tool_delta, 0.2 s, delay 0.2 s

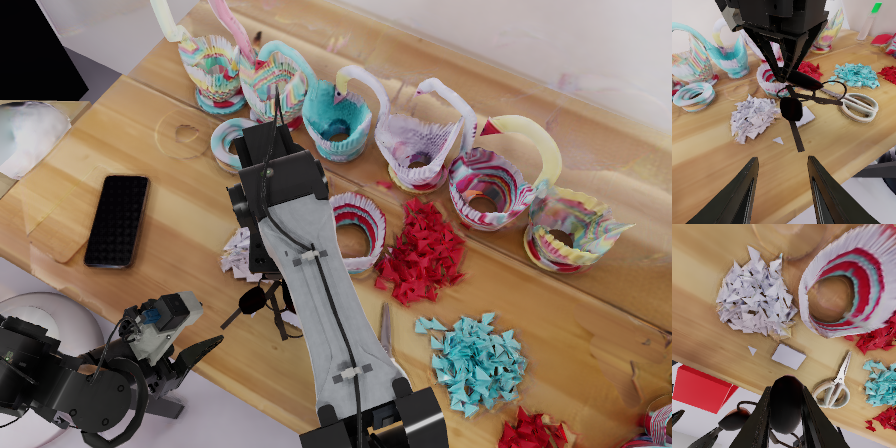R -55 653 233, -3 100 5, 100 3 2, 29. L -172 662 155, 69 50 52, 58 4 -81, 52. Camera 778, 0 91 41, 100 0 0

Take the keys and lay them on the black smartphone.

R502502519496496501486 L517502496501505497499
